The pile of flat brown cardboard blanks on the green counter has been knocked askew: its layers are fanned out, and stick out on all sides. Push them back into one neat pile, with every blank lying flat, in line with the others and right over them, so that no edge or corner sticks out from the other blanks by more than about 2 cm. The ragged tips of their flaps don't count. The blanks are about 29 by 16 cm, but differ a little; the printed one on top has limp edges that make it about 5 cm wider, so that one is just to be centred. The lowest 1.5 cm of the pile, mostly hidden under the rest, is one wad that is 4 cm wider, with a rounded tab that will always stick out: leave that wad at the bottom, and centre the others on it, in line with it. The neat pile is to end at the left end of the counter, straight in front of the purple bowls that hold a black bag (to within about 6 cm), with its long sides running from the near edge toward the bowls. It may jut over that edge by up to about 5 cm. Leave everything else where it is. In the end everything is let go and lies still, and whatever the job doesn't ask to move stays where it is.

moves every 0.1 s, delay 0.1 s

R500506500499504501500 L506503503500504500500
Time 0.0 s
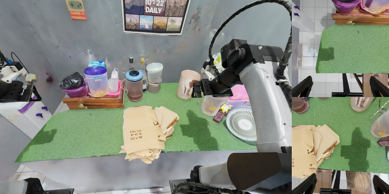C542 R567583346494589545600503507093 L390587333496592540600500509093

R500512501498507502500 L511506505499509501500
R500522501496513504500 L521512509499516502500
R501526501495517505500 L527515512498522502500
R501527502495521506500 L531517515498526502500
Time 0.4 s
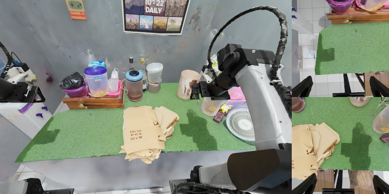C542 R567589346495591541600506500093 L393589334499592539600501500093

R502527503496523506500 L532516516499528502500
R502527503496523506500 L533518516499528502500
R502528503496524506500 L534518515499529502500
R502528504496524506500 L534518515499529502495
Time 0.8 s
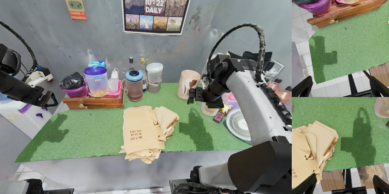C542 R567599345497594535597511479093 L403595337506593535597504474093

R502530504495524506500 L534518515499529501495
R502532504495524506500 L534519514499529501500
R502533504494524506500 L535519514499529501500
R501533504494524506500 L535519513499529501500
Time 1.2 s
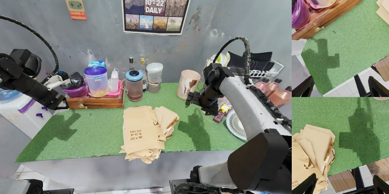C542 R568609345498596529589515457093 L412601341512594531586506449089

R501532504494524506500 L535519512499529501500
R501533504493524506495 L535520511498529501500
R501533503493524506495 L535519510498529500500
R501534502493524506500 L535519509498530500495
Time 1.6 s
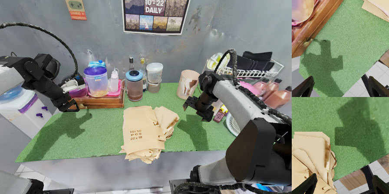C542 R568619346498597522576516437090 L422608345517596524568506427089

R501534501493524506500 L535516510499530500500
R500533501493523507500 L536514510500530500500
R499533501493523507500 L537512511500530499500
R500534501493524507500 L536513509500529499500
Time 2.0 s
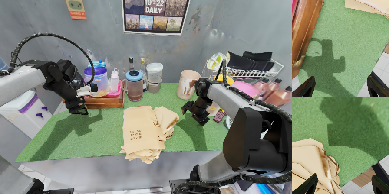C542 R568630346497599515560514421089 L431616347520597515545505411084

R500534500493524507500 L536514508499529499500
R500534499493524507500 L535515506498529500500
R500534499493524508500 L535516506498530500500
R500534499492524508500 L535517503497530499500
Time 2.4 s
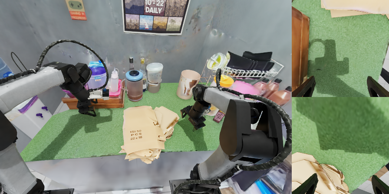C542 R567640346493599510540512409089 L441622351520597509518505402084

R500532499492523507500 L532516499496528499500
R499524498494518505500 L524511496496521499500
R499520496495515505495 L520508494496518499495
R499517496495514504495 L517506493496516499495
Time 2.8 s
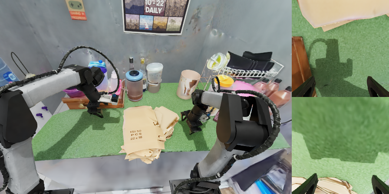C542 R567649346489599506521509403088 L449628354520598503494505400083

R500518495494513504500 L517507494496515499500
R499517494494511504500 L515507493495513499500
R500515493494509504500 L513506493495511499500
R500513492495508503500 L511505493495510499500
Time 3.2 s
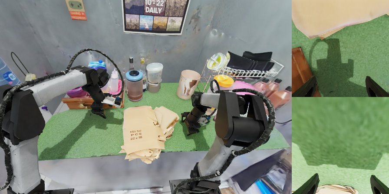C542 R567654347486599506510507401085 L453631354519598501481504402080

R499512492495507503500 L510504492495509499500
R499512491494507503500 L510504492495509500500
R499512492494507503500 L511505491494509500500
R500510492494505502500 L508504492494507500500
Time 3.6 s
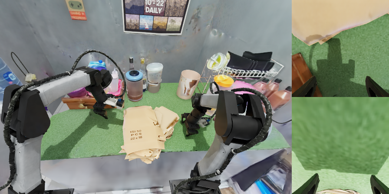C542 R567656347485599505504506400085 L455633355519598499474504404080

R500507491495504502500 L505502491495505499500
R500505491495502502500 L502500490495503499500
R500504491496502501500 L502499491495502499500
R500505490496502501500 L502499491495502499500
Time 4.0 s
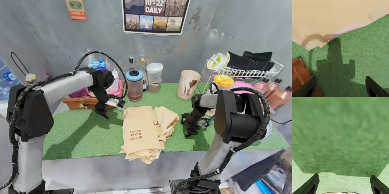C542 R567657347484599505501505400085 L456633355518598498470504405080

R499505490495501501500 L502499491495502499500
R499504491496501501500 L502499492495502499500
R499502494497501501500 L502500494496501499500
R500500495 L502501496
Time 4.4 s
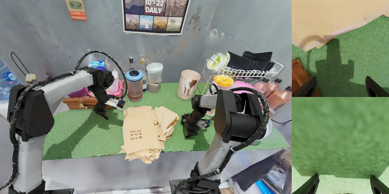C542 R567658346484599503500503400085 L456633354518598495469501405080

R500501495 L501501498
R500501497
R499500498
hold
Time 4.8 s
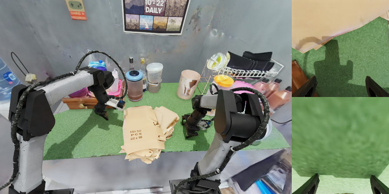C542 R567658345483599502499502400085 L456633353519598493468499405080

hold
R499502499
R499505499
R499506499
R499507499
R499507499
R499507499
R499507499
R499507499
R499507499
R499507499
R499507499
R499507499
R496501500499499502500 L501515500
R493494501499499503500 L501530500
R492490502499499504500 L500541499
R486489504499499505500 L501545499
R482488510501500505500 L503545502
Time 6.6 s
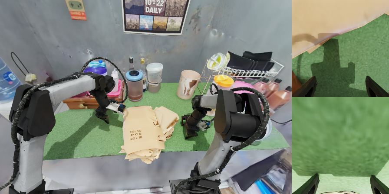C542 R566658344480598500499500400084 L456641352518598491468497405080

R475491515502500504500 L514541501
R469493517503499504500 L524536499
R465494517503499504500 L533523499
R464494516503499504500 L534512499
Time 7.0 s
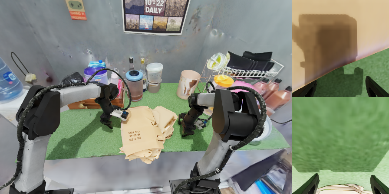C542 R560656346478598499498499400084 L461653351519598492466498406080

R463494517504500504500 L533505501501498499500
R462494519505500505500 L534499506501497498500
R464493520507500506500 L537498507501498497500
R467493520507499506500 L545498507502500495500
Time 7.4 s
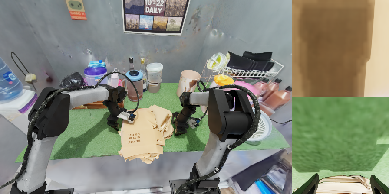C542 R550656347477597498498497400084 L469655350516598490468496405080

R470492520508499507500 L549499507503501494500
R470492521508497507500 L551499505502502493500
R474491521508498507506 L551500503502502492506
R474491522508497508506 L552501502501503491506
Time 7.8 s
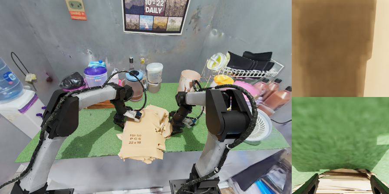C542 R546656348476597499496498400085 L476655353513599492471496404080

R473491522509495508507 L554502501502504490508
R473491523510494508500 L554503499501505490505
R473491522510494509500 L546504496501505490500
R473491522510493509500 L546504494501505488500
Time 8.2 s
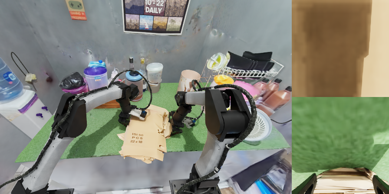C542 R545656348476597498494496400092 L482654355512599492472496404088

R474491522510493509500 L546504492500506487500
R474491522510493509500 L549503492501506486500
R474491522511493509500 L552503491501506486500
R474491522511492509500 L554503491501507485500
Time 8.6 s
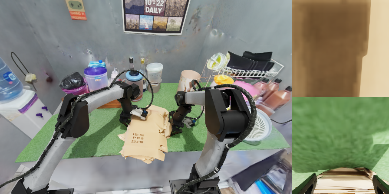C542 R545656348476597498493496400092 L483654355511599492473495404089

R474491522511492509500 L556503490501507484500
R474491522511492509500 L556503490501508483500
R474491522511492509500 L557503489501508483500
R474491522511492509500 L556503489501508483500
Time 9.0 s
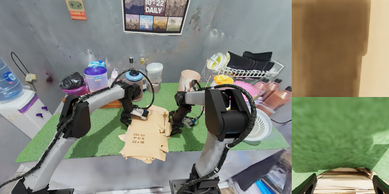C542 R545656348476597498493496400092 L484654356510599492474495404089

R474491521510492509500 L556503489501509483500
R474491521510492509500 L554503489501509483500
R474491521510492509500 L554503489501509483500
R474491521510492509500 L553503488501509482500
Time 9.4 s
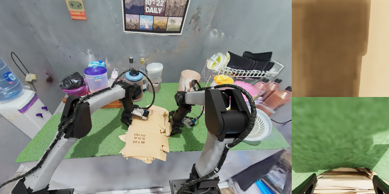C542 R545656348476597498493497400092 L485654356510599492474495404089

R474491521510492509500 L553503488501509482500
R474491521510492509500 L553503488501509483500
R474491521510492509500 L553503488501509483500
R484489517509492507490 L538501492501508484493
R495488513508493506490 L524499497501507485493
R504487509507493505494 L510497499501507487500
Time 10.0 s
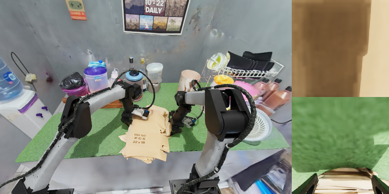C542 R545656349476597499494498400086 L485654356511599493473496404084

R504487507506494504500 L509496497499507488500
R511486505505496502486 L495494499499506491486
R519485503504497499486 L482492502500504495486
R527483500503498497492 L467490502500502498493
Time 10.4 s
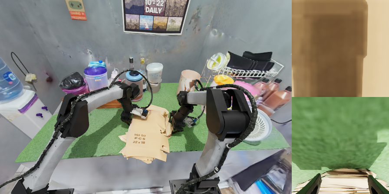C542 R547656349473596499497498400077 L485654357517598494470499405076

R521484499502498497500 L470489500
R516483511504497496475 L467486495501500498474
R511483523506497495475 L466484487502500497474
R510484525507497496487 L472482485503501496486
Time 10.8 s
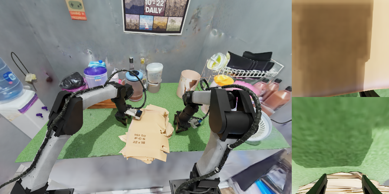C542 R553653348474596497496496400051 L475656355516598489469495405050

R511490528506498495476 L477480484504501494474
R512495528504499494476 L480483480505500492474
R513495535504500493487 L477488470503500493487
R514494539505500492485 L478488468503500492488
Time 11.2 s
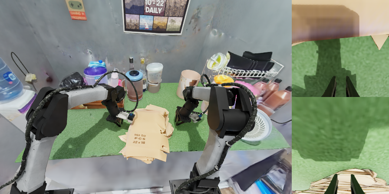C542 R555651355477597500497500400022 L466654347518598488468494405018

R514493539505501492485 L481487470504500492488
R514494538504501492494 L482488468504500492495
R511495527503501494500 L489490480504500493500
R510495526503501495495 L491491478504500494496
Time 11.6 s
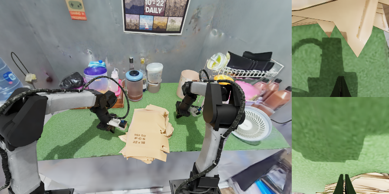C542 R558651366482598503497503400005 L459653335522597488468495405002

R509495526502501496495 L492494473503500495500
R510495532503501496500 L488495462502499497500
R506497535503501496500 L494495459502499497500
R502499533502500497500 L500496459503499497500
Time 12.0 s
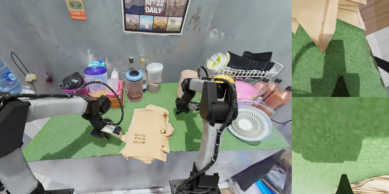C542 R560651374484599504496503400000 L455652325524596488467497406000

R497500533502500497500 L504499457502499497500
R497499523 L503499471502498498500
R491499520 L507498473502497498500
R484500521 L511499470502496498500
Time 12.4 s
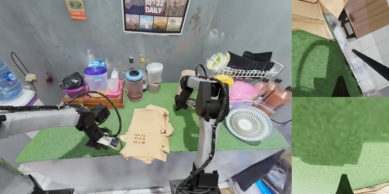C542 R560652382485599504495503400000 L456652312525596488465498406000

R480501527503500498500 L512500462501497498500
R473502524502500498500 L518499464501496498500
R470501519501501497500 L524498471502495499500
R467500517501501496500 L528498474502494499500
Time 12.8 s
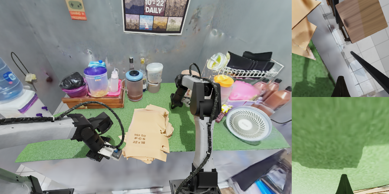C542 R553654388485599504495503400000 L462653300526596488463498407000

R464500517501502495500 L532500480501494500500
R464500517501503495500 L534501486501493500500
R464501517501504494500 L538502491500493501500
R469501514500504495500 L542502494499494501500
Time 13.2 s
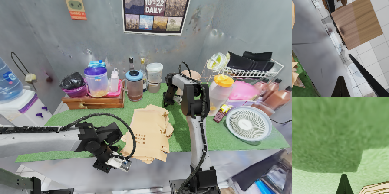C542 R540655393488599503495503400000 L472653290525596486462496407000

R474501512500503495500 L544502496498494500500
R480501509500503495500 L542503495497495500500
R485501499500503495500 L536503502498495500500
R488501489500502496500 L531503507499496500500
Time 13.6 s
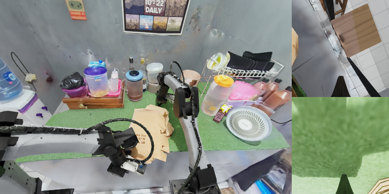C542 R531656396491600503493502400000 L486655287523596483464492407000

R488501475500501497500 L524501522500496499500
R486495469 L518500532500497499500
R486494475 L510499529
R484495475502499500500 L507498533502498499500
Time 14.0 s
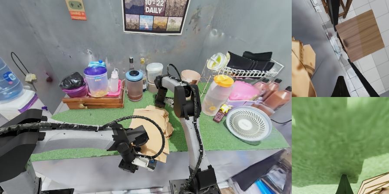C542 R529658387493600500491499400000 L495656293524596483466492406000

R482496471500498500500 L507498535503499498500
R481497464497497501500 L508499534504499498500
R480498456490496501500 L509498534507499497500
R480500452485496502500 L508496530509499496500
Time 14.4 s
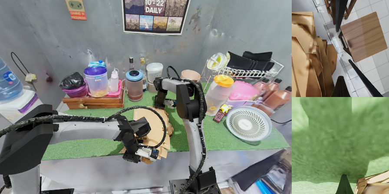C542 R528658385495599509489508401000 L498655300524595482467490406000

R479501446481496502500 L511495536512497494500
R478501442479495502500 L513494540514497493500
R478501438477495502500 L514493543515496492500
R477501436476495503500 L516492545516496491500
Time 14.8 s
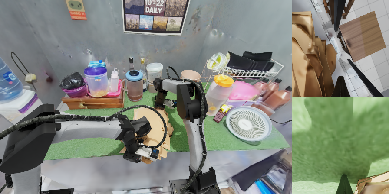C542 R528658386496599511489510401000 L498655300523595480466489406000

R477501436476495503500 L516492545516495491500
R477502433475494503500 L517491548517495491500
R477502430473494503500 L518491550518495490500
R477502430473494503500 L518491550518495490500
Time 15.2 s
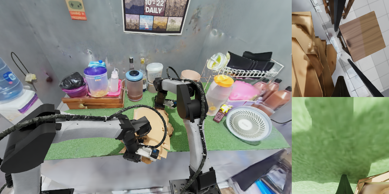C542 R528658386496599511488511401000 L498655300523595480466489407000

R477502430473494503500 L518491549518495490500
R477502430473494503500 L518491549518495490500
R477502430473494503500 L518491549518495490500
R477502430473494503500 L518491549518495490500
R477502430473494503500 L518491549518495490500
R477501430473494503500 L518491549518495490500
R477502430473494503500 L518491549518495490500
R477502430473494503500 L518491549518495490500
R477502430473494503500 L518491549518495490500
R477502430473494503500 L518491549518495490500
R477502430473494503500 L518491549518495490500
R477501430473494503500 L518491549518495490500
R500500500500500500500 L500500500500500500500
hold
R498500498 L500500502
R497500497 L501500505
R497496497498497500500 L501500505502500499500
R498492498498494500500 L501500506502502499500
R496491496496494501500 L502500507
R495492494495494501500 L503500508
R490497486493495502500 L505499513504500497500
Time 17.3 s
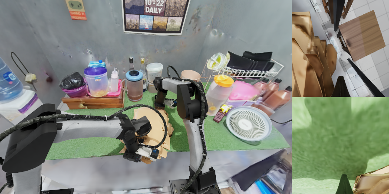C542 R528656385495599509491509401000 L498655300522595480465488407000

R487501479491496502500 L507498517506499496500
R487502477491496502500 L508498518506499496500
R486502471489496502500 L510497523508498495500
R485503467487496502500 L511496526509498494500
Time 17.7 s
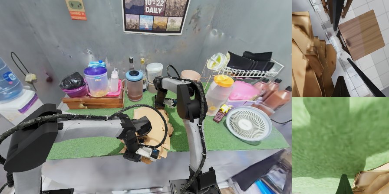C542 R528656385494600508491508401000 L498655300522595479465488407000

R483503463486496502500 L513495529510497493500
R483503461485496502500 L514495531511497493500
R483503461485495502500 L513495530511497493500
R482503458484495503500 L514494532511497492500
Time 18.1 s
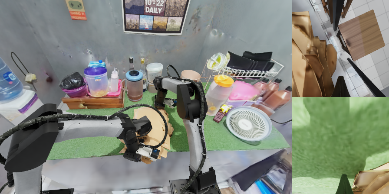C542 R528656385494600508491508401000 L498655300522595479465488407000

R482504455483495503500 L515494533512497492500
R481504452482495503500 L516494534512497491500
R481504449481494503500 L517493536513497491500
R481504449481494503500 L517493536513497491500
R481504449480494503500 L517493536513497491500
R481504449480495503500 L517493536513497491500
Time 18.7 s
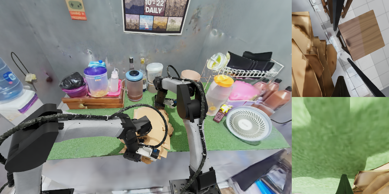C542 R528656385494599509491508401000 L498655300522595479465488407000

R481504449480495503500 L517493536513497491500
R481504449480495503500 L517493536513497491500
R481504449480494503500 L517493536513497491500
R481504449480494503500 L517493536513497491500
R481504449480495503500 L516493536513497491500
R481504449480495502500 L517493536513497491500
R481504449480495503500 L517493536513497491500
R481504449480494503500 L517493536513497491500
R486500463483495502500 L510492522512497492500
R491496476486495502500 L503491509511498493500
R496493490488496502500 L497490496510498494500
R496494489490496502500 L497490496509498495500
R506492500494496501500 L488489488506498498500
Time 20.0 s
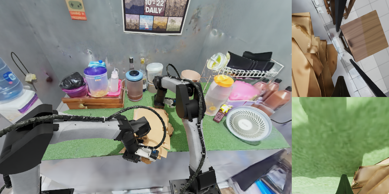C542 R527655385493600504492503400000 L497655300525595483464493407000

R515490510499497500500 L481489481504498499500
R519488516501498500500 L476490477503498500500
R529491509503494501500 L470490486502492500500
R535494499504490501500 L467492498502486499500
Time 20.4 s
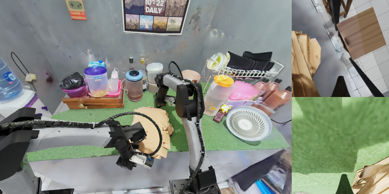C542 R530653387492600501493501400000 L492654293524596485464494407000

R537496490504484502500 L462495506500480500500
R535486493509480504500 L461495512499475501500
R531477502514478506500 L464495515498473501500
R529477501514476506500 L465496514497473502500
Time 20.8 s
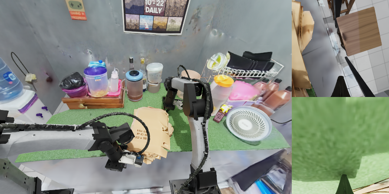C542 R544657380490599495503495400000 L480652292525596486480491402000

R527481502514475505500 L464497514496473502500
R526484500514475505500 L462498513495473502500
R525484496514475505500 L459498515494473502500
R524483493515475505500 L457498516493474503500
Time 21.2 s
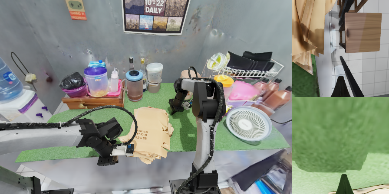C542 R554656376485599497522501402000 L471652297526596489507487401000

R515482500514480504500 L469498510494481502500
R511483496514481503500 L472499512494484502500
R509485490515481504500 L471500516493484501500
R509486484513482504500 L471499518493485501500
